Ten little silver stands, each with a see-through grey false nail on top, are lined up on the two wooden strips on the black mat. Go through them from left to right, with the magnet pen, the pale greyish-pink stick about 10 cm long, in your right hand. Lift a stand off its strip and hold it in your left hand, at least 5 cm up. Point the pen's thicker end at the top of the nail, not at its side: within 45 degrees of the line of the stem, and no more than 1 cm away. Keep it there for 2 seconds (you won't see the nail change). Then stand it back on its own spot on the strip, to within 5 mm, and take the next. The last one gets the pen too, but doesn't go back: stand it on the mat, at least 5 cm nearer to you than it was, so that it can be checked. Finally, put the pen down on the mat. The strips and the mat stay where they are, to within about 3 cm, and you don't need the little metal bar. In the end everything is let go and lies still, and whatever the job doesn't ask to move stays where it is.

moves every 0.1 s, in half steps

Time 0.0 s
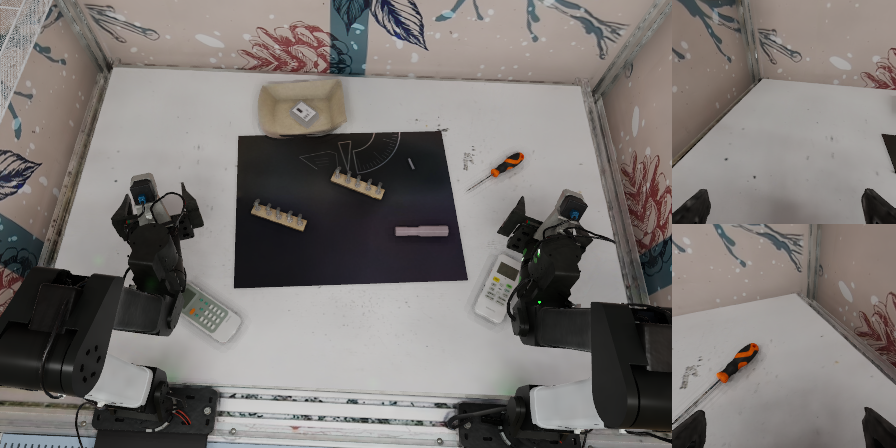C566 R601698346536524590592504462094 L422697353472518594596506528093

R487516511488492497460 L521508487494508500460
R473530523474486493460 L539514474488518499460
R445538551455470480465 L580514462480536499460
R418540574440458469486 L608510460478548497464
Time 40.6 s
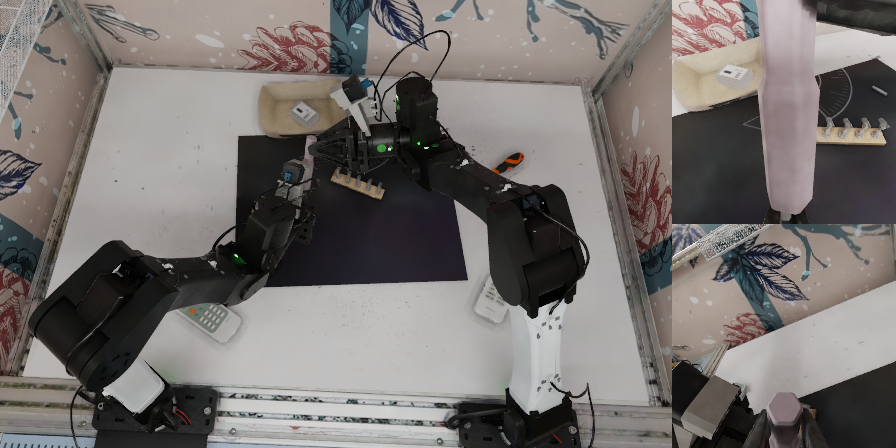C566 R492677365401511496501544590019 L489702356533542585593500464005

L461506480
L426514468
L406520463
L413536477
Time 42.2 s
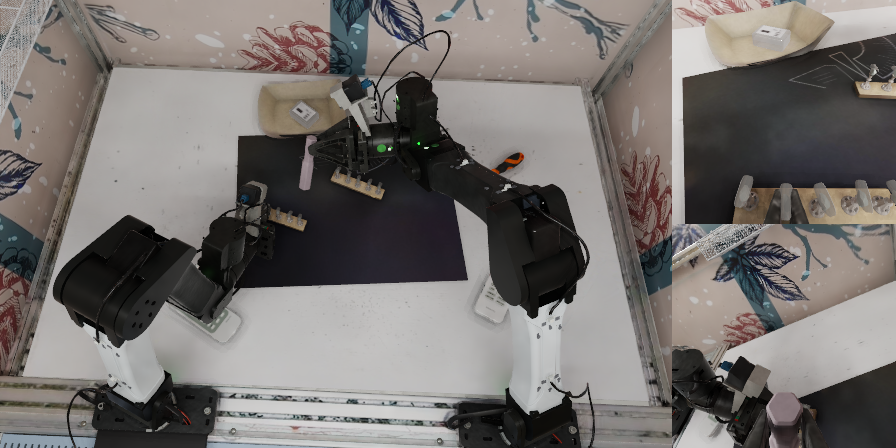C566 R492677365401511496501544590019 L471717354532540586594499465005

L504516500
L504516500496502504500
L502518500496502504500
L502518500496502504500
L502518500496502504500
L502518500496502506500
L502518500496502506500
L502518500496502504500
L502520498496502504500
L500520498496502504500
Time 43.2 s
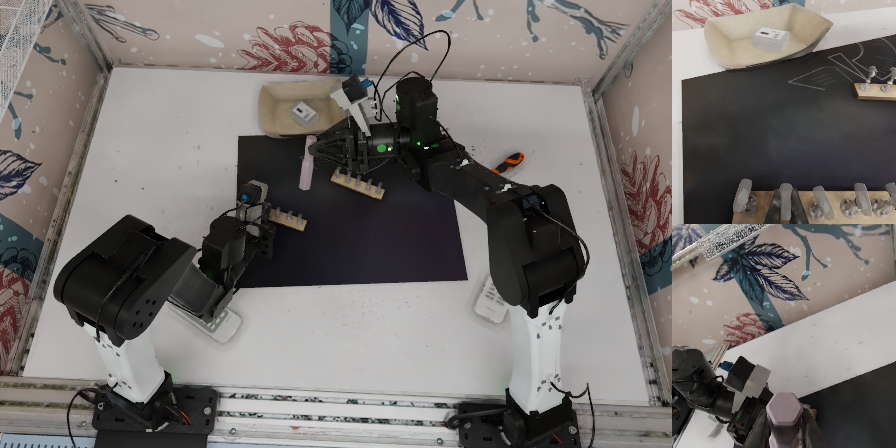C566 R492677365401511496501544590019 L471717354533540586594499465005

L500518498496500504500
L502516498
L502520502494502506500
L502524504492502508500
L502526504492502508500
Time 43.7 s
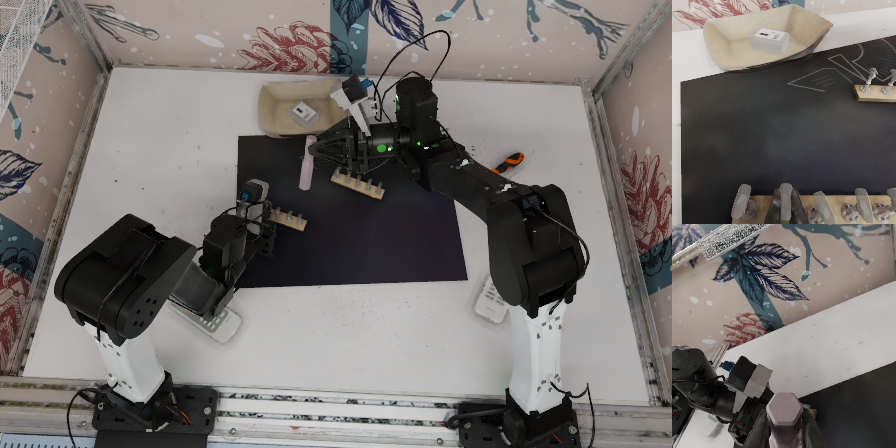C566 R492677365401511496501544590019 L471717355533540586594499465005

L500528498492502508500
L498524496494500506500
L498516496496500504500
L498516496
L498516496
L498516494496500504500
L498516496
L498516496
L498516496
L498516496
L498516496
L498514496
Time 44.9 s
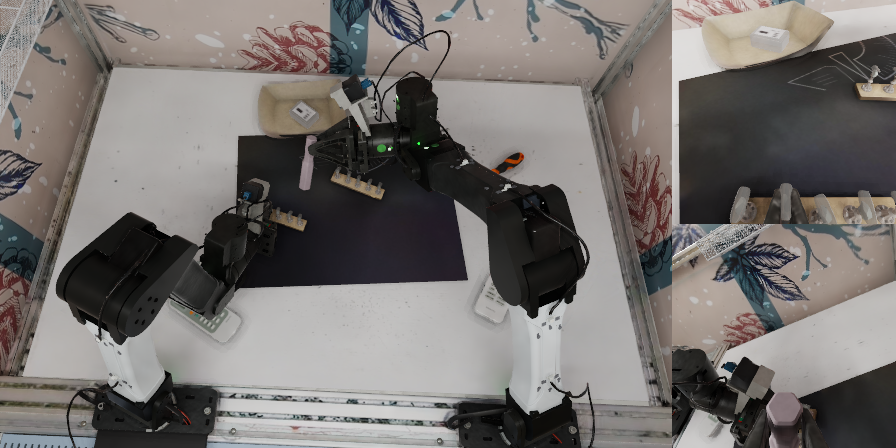C566 R492677365401511496501544590019 L471717355533541585593500464005

L498510496
L498506498
L500506498
L500506498
L500504498
L500504498
L500504498
L500504498
L500504498
L500504498
L500504498
L500504498
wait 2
L500498498500500500514
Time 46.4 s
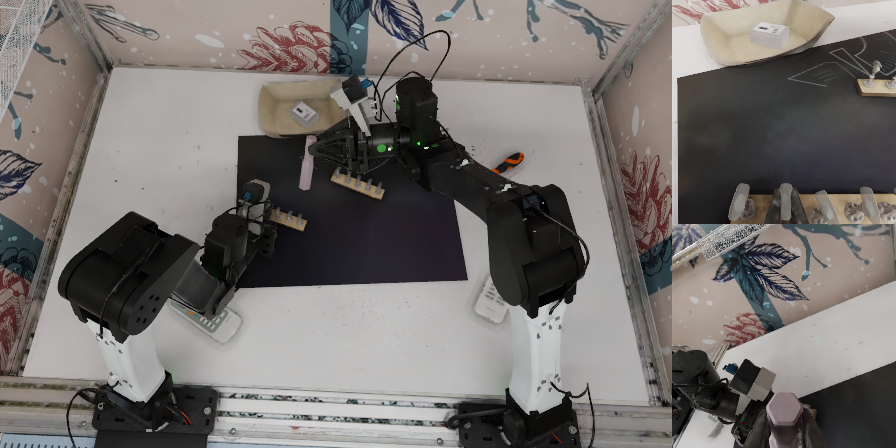C566 R492677365401511496501544590019 L471718355532542585593500464005

L500496500500500500513
L500492500500500498508
L500488502502500498500
L498480494
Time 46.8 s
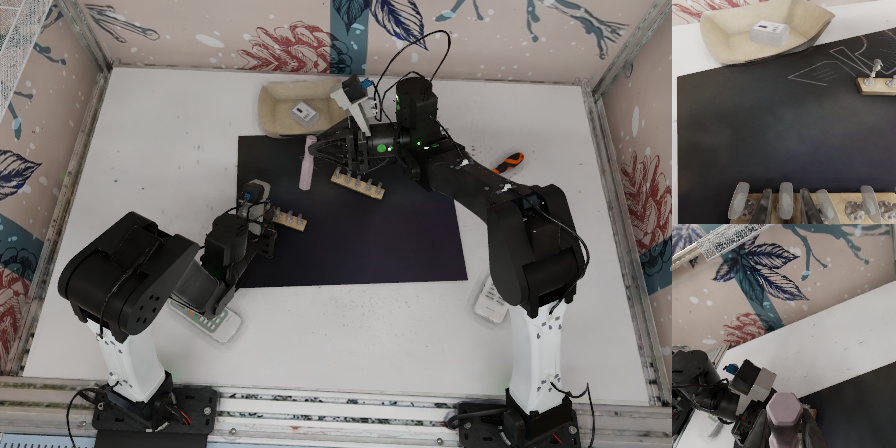C566 R492677365401511496501544590019 L471718355532542585593500464018

L497474486504502496500
L493468478506502496500
L491466472508502496500
L498478454504502498500
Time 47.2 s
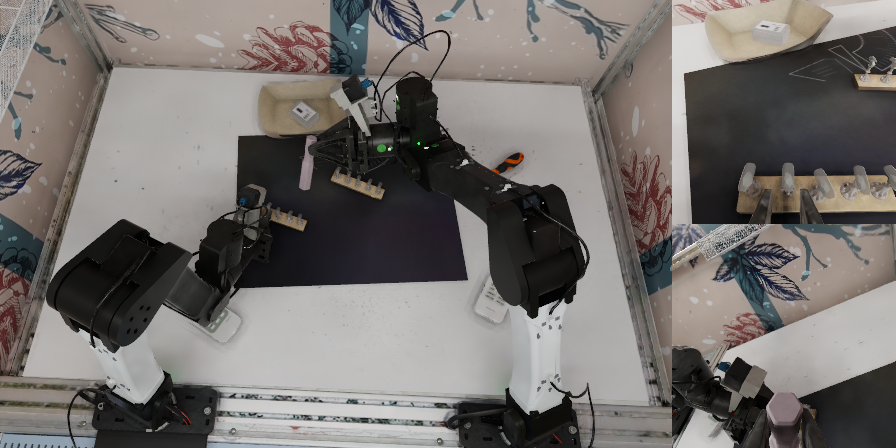C566 R492677365401511496501544590019 L470717352532542585593500464018

L505488440502500498500
L522502457498500502500
L529514483494498502500
L515508517498492500500
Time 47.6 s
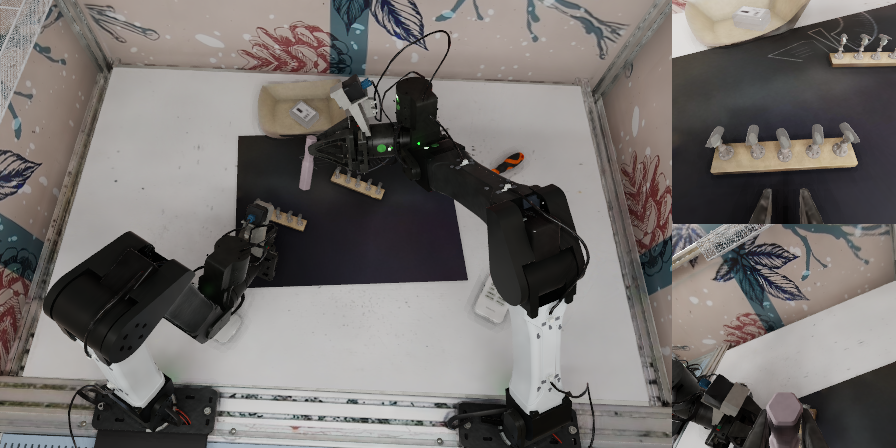C566 R492677365401511496501544590019 L473719344534545582592502461018

L500510530498488500500
L499500528500492496500
L507486522504496492500
L505482516504498492500
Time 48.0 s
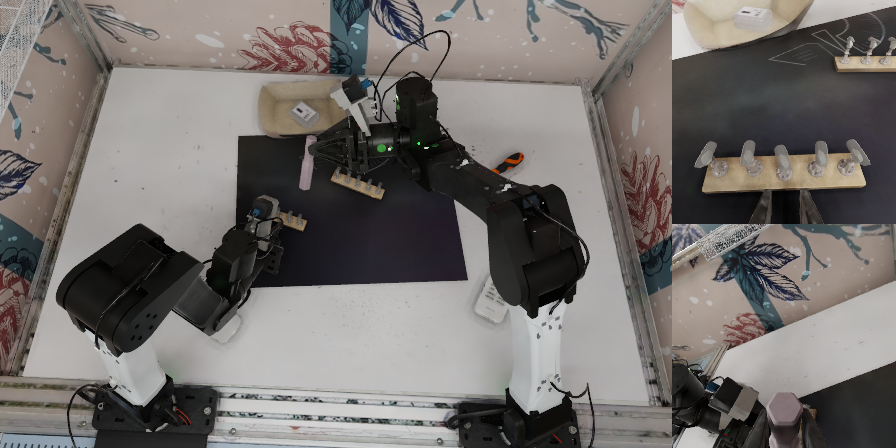C566 R492677365401511496501544590019 L474720347533545583593502462018

L503486512504498492500
L502488508502498492500
L502490508502498492500
L502488508502498492500
L502488508502498494500
L502488508504498494500
L502488508504498494500
L502488508504498494500
L502486508502498492500
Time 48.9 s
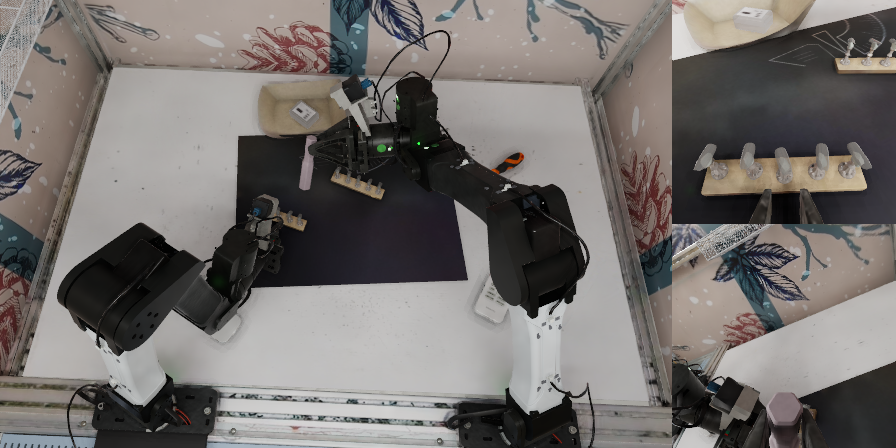C566 R492677365401511496501544590019 L474720348532545583593502463018

L502486508504498492500
L502488508502498494500
L502488508502498494500
L502490506502498494500
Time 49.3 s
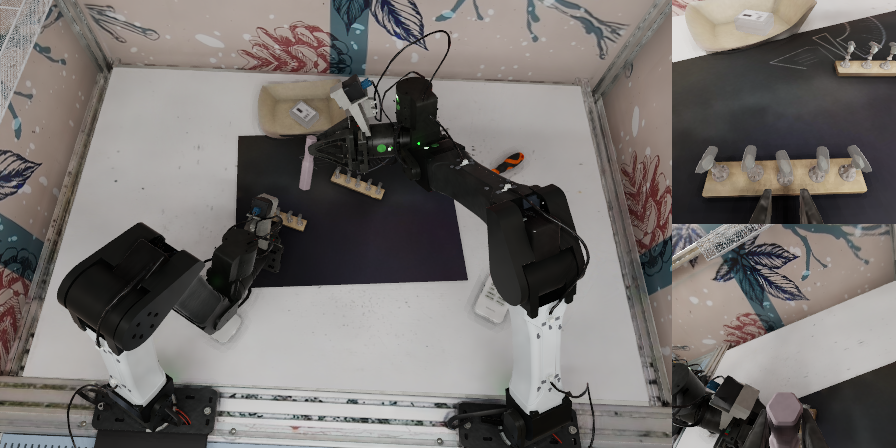C566 R492677365401511496501544590019 L474719348533544584593502463018

L502490506502498494500
L502490506
L502490506
L502490506
L502490506
L502492506
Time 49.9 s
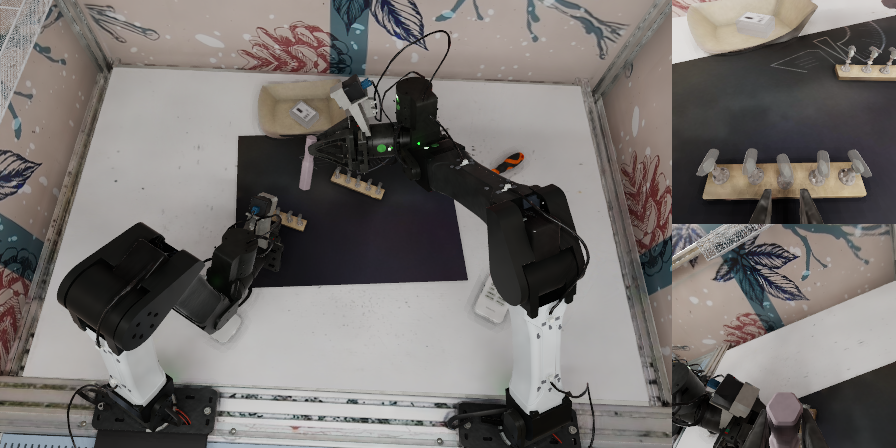C566 R492677365401511496501544590019 L475719348533543584593501464018

L502494504
L500496502
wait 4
L504500504
L506502508502500500500
L507502512
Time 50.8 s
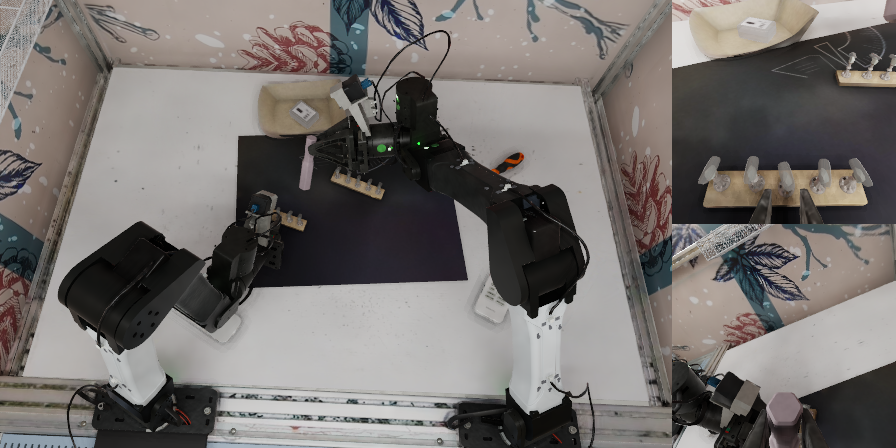C566 R492677365401511496501544590019 L475718350533542585593500464018

L509504515
L507502514
L505502512
L502506506
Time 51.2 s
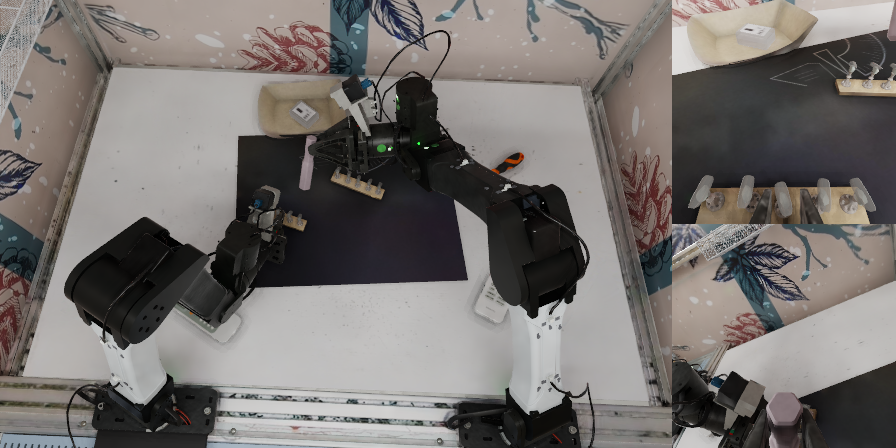C566 R492677365401511496501544590019 L476718352533541585593500464018

L500508502
L498508500
L500508500
L500508498
L500508498
L500508498
L500508498
L500508498
L500508498
L500508498
L500508498
L500508498
L498514496496500504500
L498518494494500506500
L498518494494500506500
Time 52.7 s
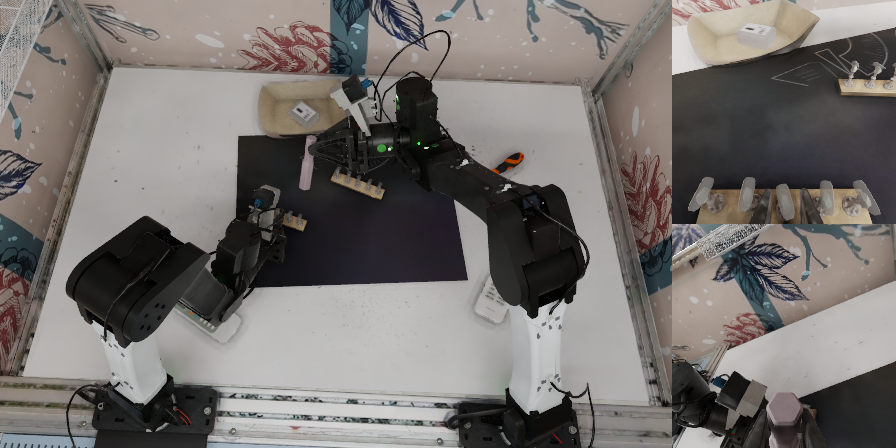C566 R492677365401511496501544590019 L476718352533541585593500464018

L498516496494500506500
L500510496496500504500
L500504498498500502500
L498506496
L498506496
L498506496
L498506496
L498506496
L498506496
L498506496
L500506496
L500506496
L500506496
L500506496
L500506496
L498506496
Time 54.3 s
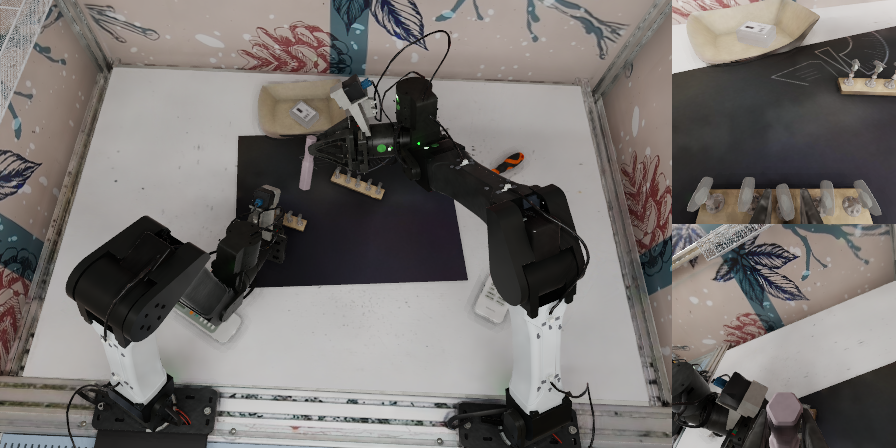C566 R492677365401511496501544590019 L476718352532541585593500464018

L498504498498500502488
L498504498498500502488
L500504498500500502495
hold
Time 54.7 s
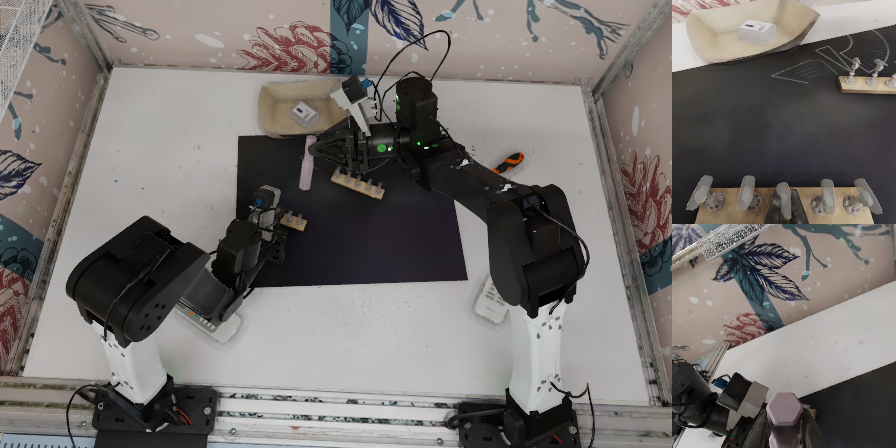C566 R492677365401511496501544590019 L476718352532542585593500464005

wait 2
L498502498500500502507
hold
L498480500502500500500
L498458500504500498500
L499424490502500500500
L501392482500500502500
L533422486494500508500
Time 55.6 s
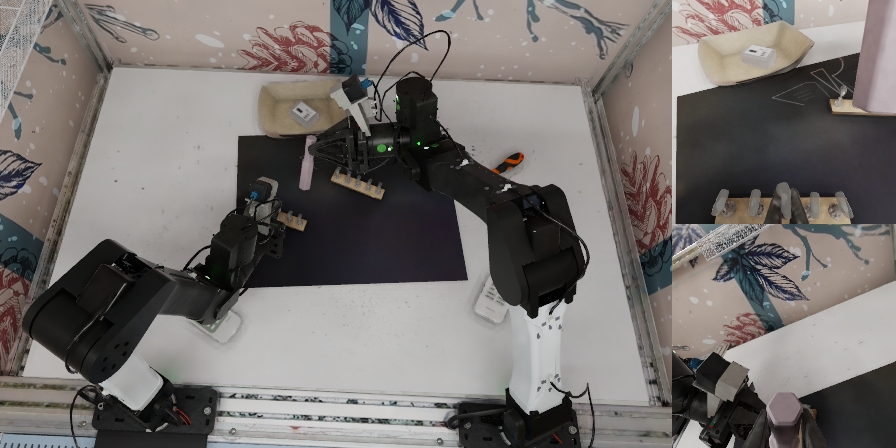C566 R492677365401511496501544590019 L477706352533538586593500464005

L562476495485500515500
L566524499479498517500
L542538498481494515500
L517508513494492504500
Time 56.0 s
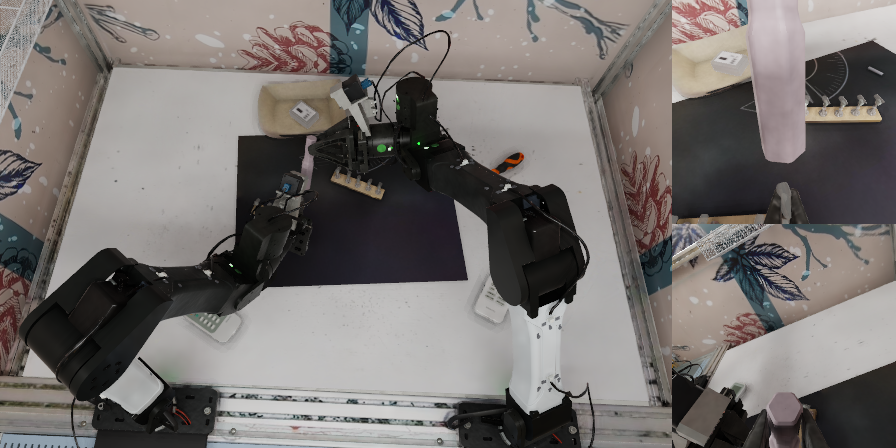C566 R492677365401511496501544590019 L488705351533546582592503461005

L512476531504494492500
L510464535509496488500
L513466529509498488500
L509472520507498490500
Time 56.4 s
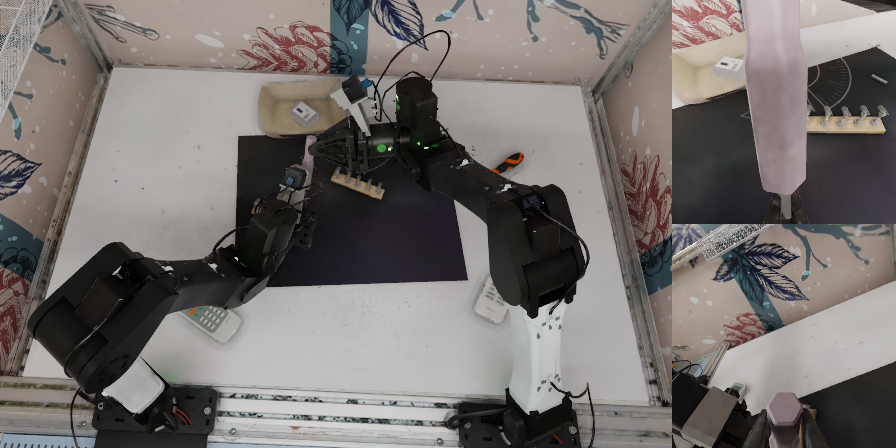C566 R492677365401511496501544590019 L490704354532545583593502463005

L507476514506498492500
L503480512504498492500
L501484510504498494500
L501484510504498494500
L501484510504498494500
L501484510504498494500
L501484510504498494500
L501484510504498494500
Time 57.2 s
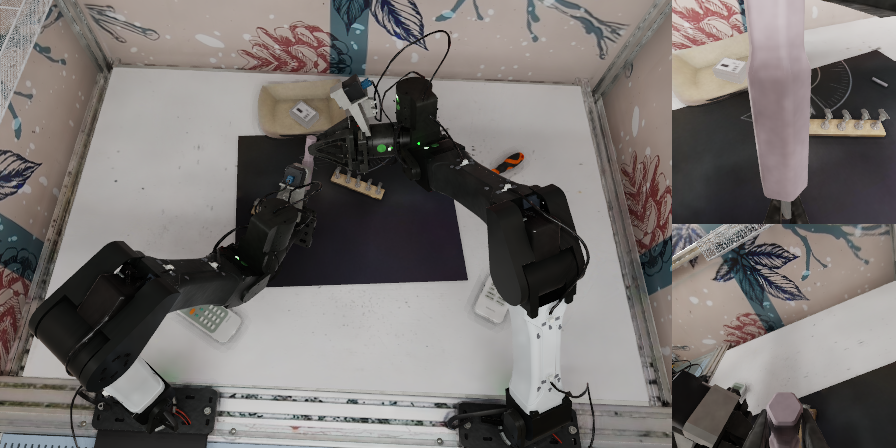C566 R492677365401511496501544590019 L490704355532544584593502463005

L504486508
L504490504
L502492502
L502494502
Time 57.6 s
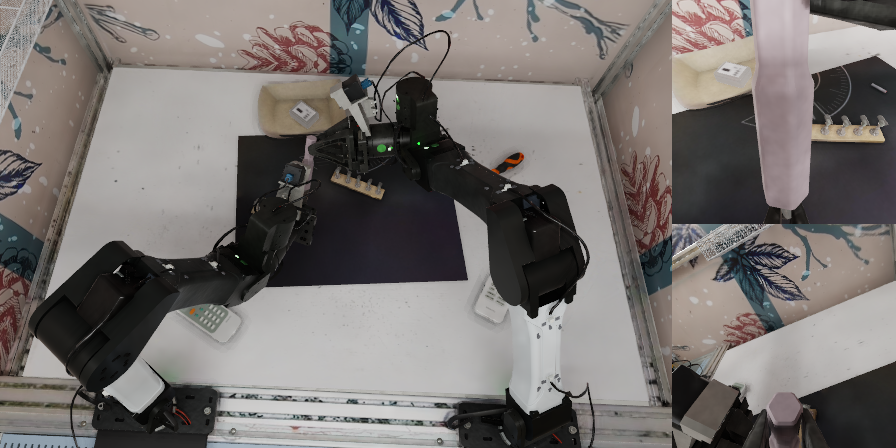C566 R492677365401511496501544590019 L490703355533543584593501464005

L502494502
L502494502
L502494502
L502494502
L502494502
L502494502
L502496502
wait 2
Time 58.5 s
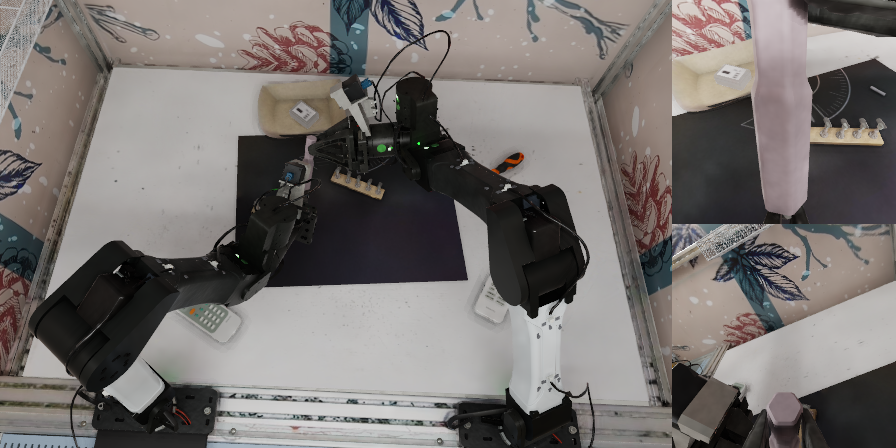C566 R492677365401511496501544590019 L490702355533542585593500464005

hold
hold
hold
hold
hold
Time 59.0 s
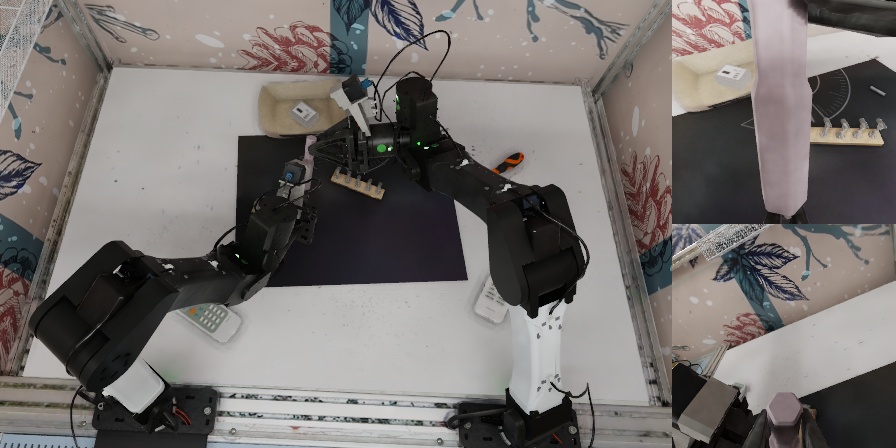C566 R492677365401511496501544590019 L490702355533542585593500464005

hold
hold
hold
hold
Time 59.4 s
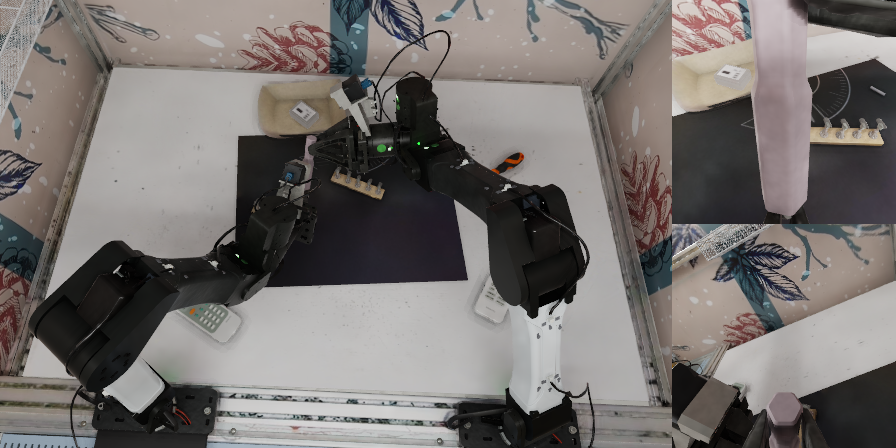C566 R492677365401511496501544590019 L490702355533542585593500464005

hold
hold
hold
hold
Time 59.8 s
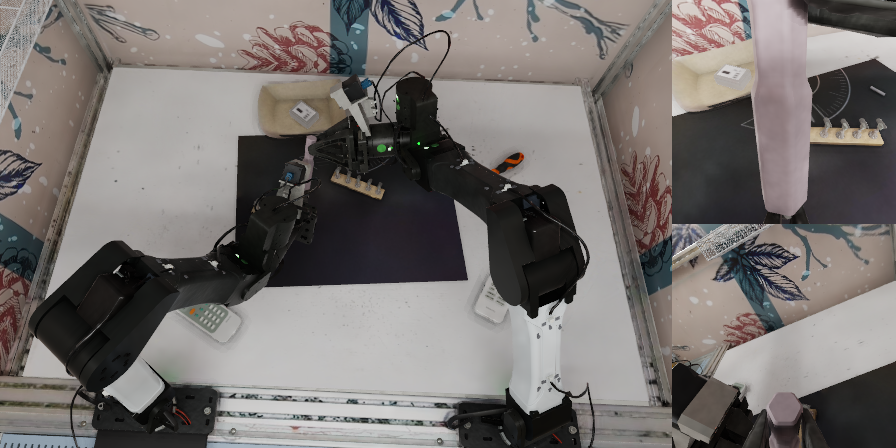C566 R492677365401511496501544590019 L490702355533542585593500464005

hold
hold
hold
hold
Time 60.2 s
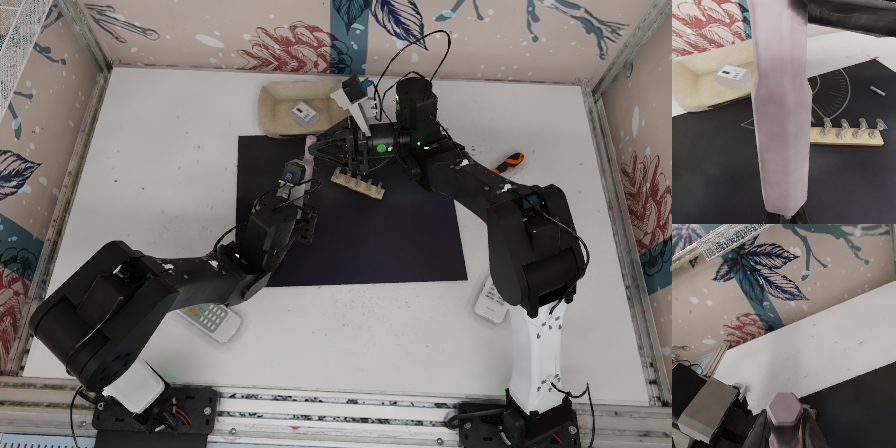C566 R492677365401511496501544590019 L490702355533542585593500464005

hold
hold
hold
hold
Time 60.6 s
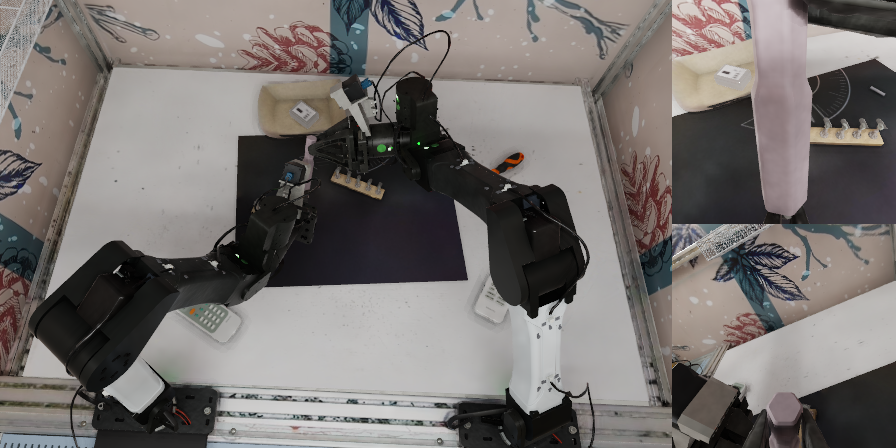C566 R492677365401511496501544590019 L490702355533542585593500464005

hold
L483504487
L465506476
L434516458
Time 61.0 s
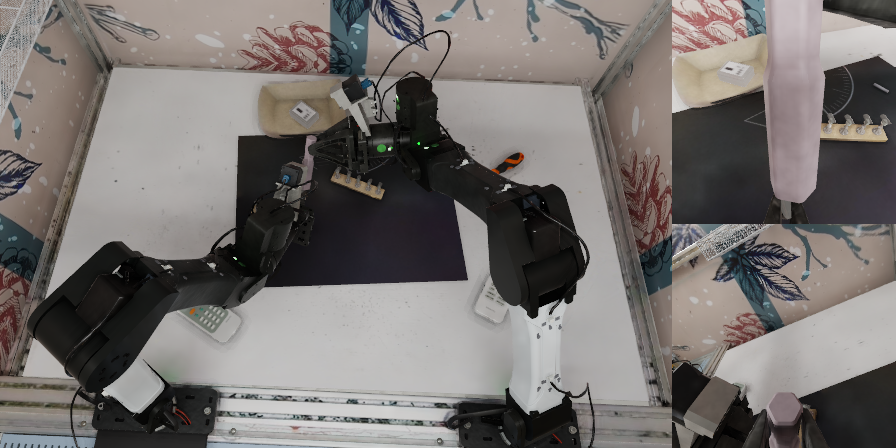C566 R492677365401511496501544590019 L487704354532543585594500465005

L415518447
L430528464
L455542488502506500500
L490548507504508500500
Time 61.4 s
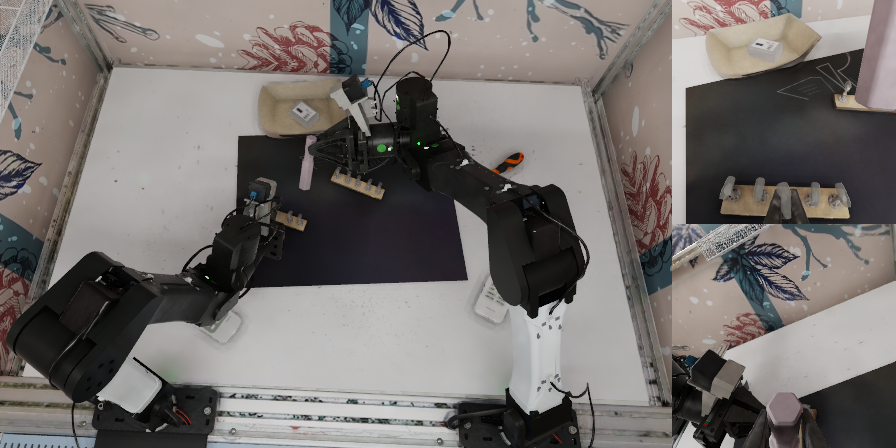C566 R492677365401511496501544590019 L475710350529544585595500468005

L507552516504508500500
L514544509504508500500
L514530507506508498500
L510508507508506496500
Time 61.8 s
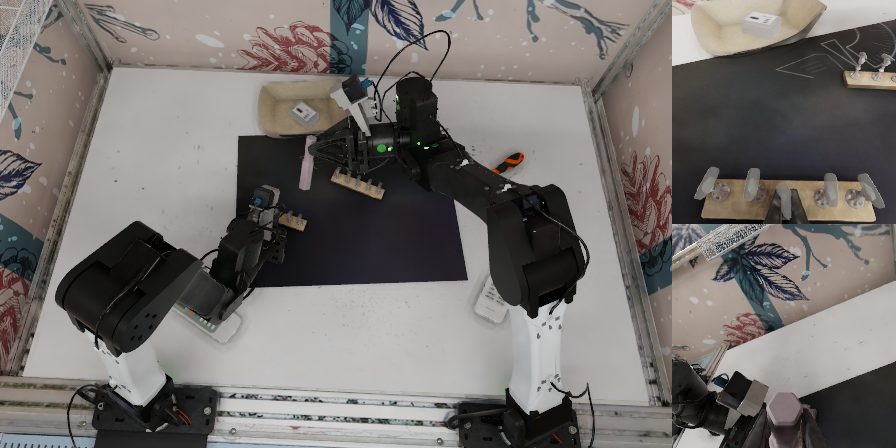C566 R492677365401511496501544590019 L475718351530545584594500467005

L508504504508506498500
L504504500504506500500
L504504498
L502504496
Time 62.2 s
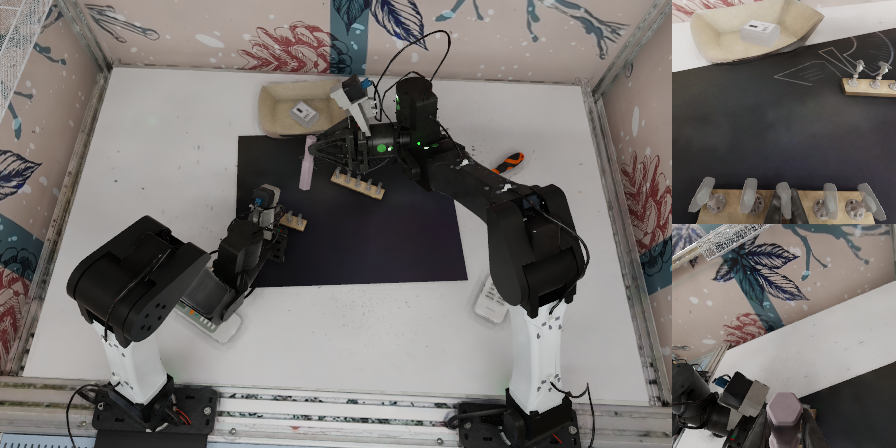C566 R492677365401511496501544590019 L476718353531542585594499466005

L502506494
L502506494
L500508494
L500508494
L500508494
L500508494
L500508494
L500508494
L500508494
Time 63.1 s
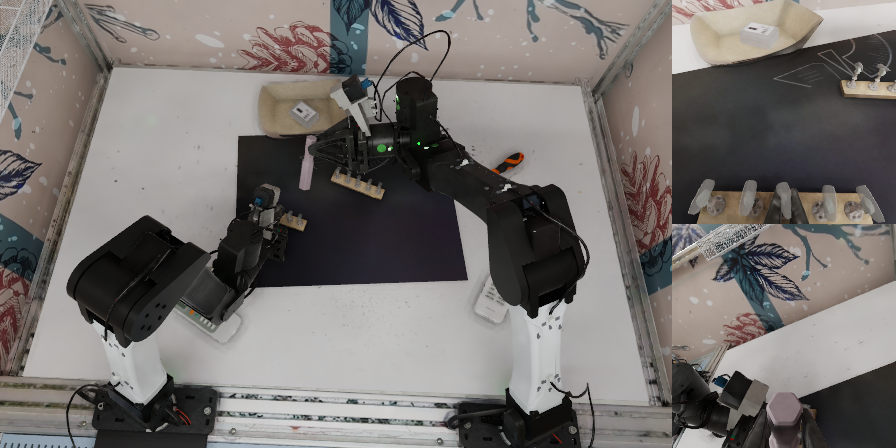C566 R492677365401511496501544590019 L476718353531541586594499466005

L500508494
L500506494498504502514
L500502496500502502513
L500496496500500500508
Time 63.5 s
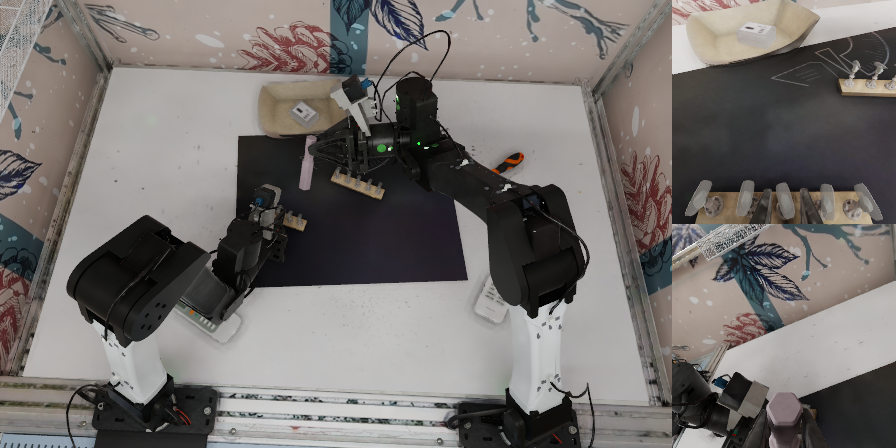C566 R492677365401511496501544590019 L476718353532541585594500465018

L500492498502500500500
L499486490
L495480482502502498500
L491476474504502496500
L490472467504504496500
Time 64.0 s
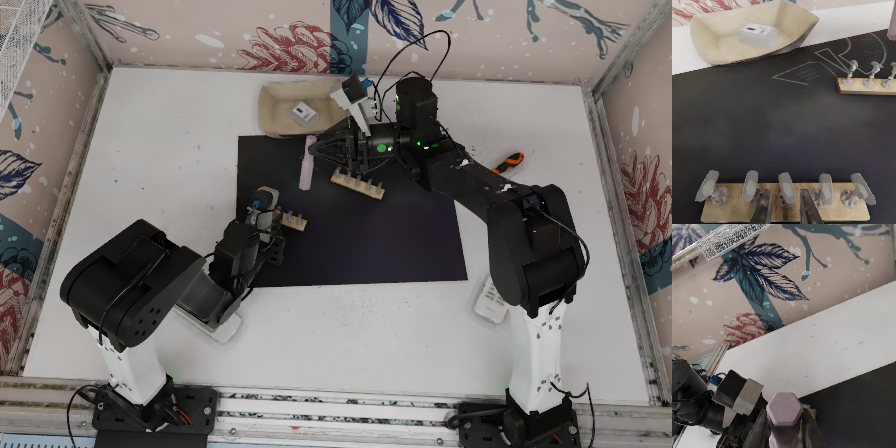C566 R492677365401511496501544590019 L475717351533541585593500464018

L497492448498502502500
L504508432492502506500
L521518451492500508500
L527526481490496507500
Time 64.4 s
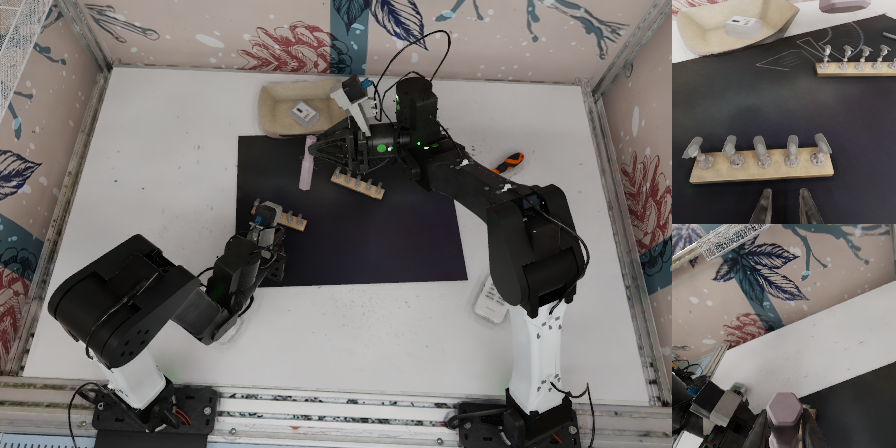C566 R492677365401511496501544590019 L478717343535543583592501460018

L511520513494490504500
L499520528494488504500
L495512520498490500500
L501498516500496496500
